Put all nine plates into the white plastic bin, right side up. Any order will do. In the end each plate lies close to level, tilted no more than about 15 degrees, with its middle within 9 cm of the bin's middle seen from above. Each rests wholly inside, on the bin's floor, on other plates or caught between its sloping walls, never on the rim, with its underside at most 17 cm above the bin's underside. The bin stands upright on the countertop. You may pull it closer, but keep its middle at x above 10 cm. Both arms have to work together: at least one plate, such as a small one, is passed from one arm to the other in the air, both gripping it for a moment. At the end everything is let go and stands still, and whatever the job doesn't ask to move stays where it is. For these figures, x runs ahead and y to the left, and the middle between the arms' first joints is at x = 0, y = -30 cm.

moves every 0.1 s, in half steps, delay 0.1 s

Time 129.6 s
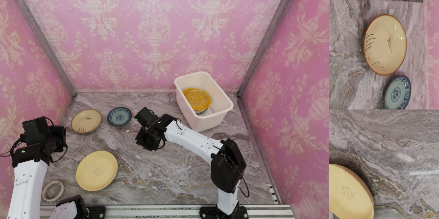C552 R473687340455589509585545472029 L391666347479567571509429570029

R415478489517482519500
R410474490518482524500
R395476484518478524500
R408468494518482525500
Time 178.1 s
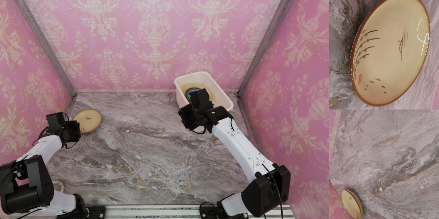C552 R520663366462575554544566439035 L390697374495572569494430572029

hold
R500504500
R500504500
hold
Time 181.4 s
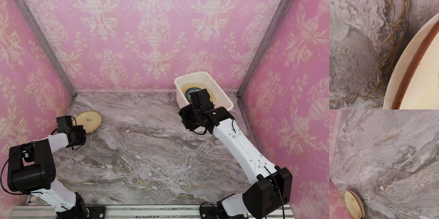C552 R520663365462575554543566439035 L392711375497579561493439579007

L506410534523508506494
L502438525519506505494
L499450520517504505494
L498448524519504505494
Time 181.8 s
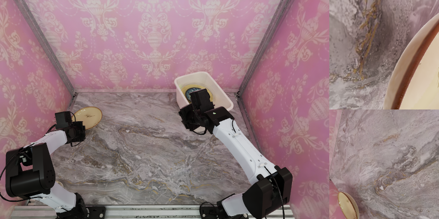C552 R520663365462575554543566439035 L393707377497578562494438578007

L497444528521504506494
L497446528521504506494
L497452526520504503494
L498464522516504503494
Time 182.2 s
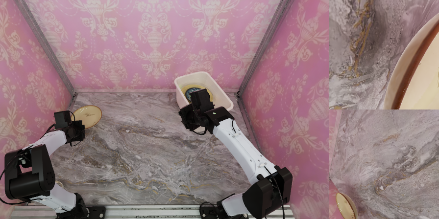C552 R520663365462575554543566439035 L393703378497576565496435576007

L498482514508502501494
L499498504
L498504498
L498506498
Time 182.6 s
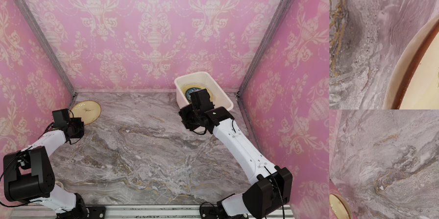C552 R520663365462575554543566439035 L393699380497572569498431572007

L498506498
L500506498
L500506498
L500506498
L500506498
L500506498
L500506498
L500506498
L500504498
L498504498
L498504498
L500504498
L525502496498508500494
L546496494496518499494
L572490492496526499494
L589482491496534499494
L580472494500532500494
L580462496502532500494
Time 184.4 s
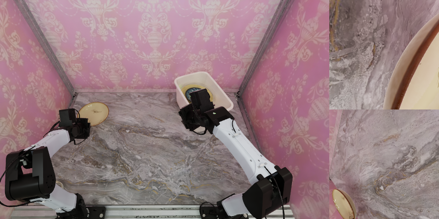C552 R520663365462575554543566439035 L405700379508575565508434575007

L582456498504532501494
L586458499504532501494
L592460496502534498494
L590462494502534498494
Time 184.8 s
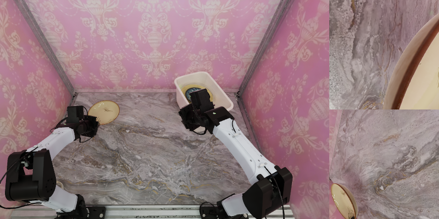C552 R520663365462575554543566439035 L416697380516575564518434573007

L587462493502534500494
L589462493502534500494
L591464492502536500494
L589468491500534498494
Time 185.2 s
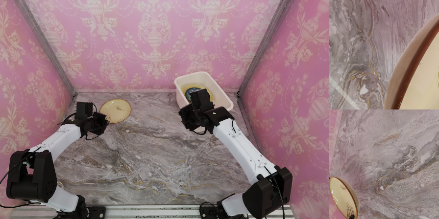C552 R520663365462575554543566439035 L432691380528574561532433567007

L589476491498536500494
L589482491496536499494
L587488491494536501494
L588490487492536501494
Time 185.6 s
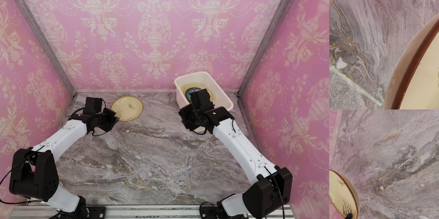C552 R520663365462575554543566439035 L444686380537573557542432560007

L590488487494536499494
L588488487494536499494
L588488485494536499494
L590488485492536501494
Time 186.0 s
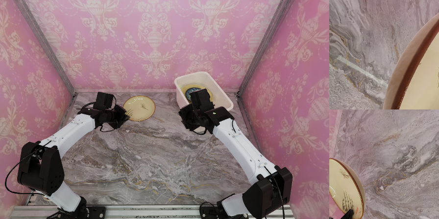C552 R520663365462575554543566439035 L460683380547574548553433552007

L586488485492536501494
L588486483494536501494
L580488482494536499494
L573492480492532501494
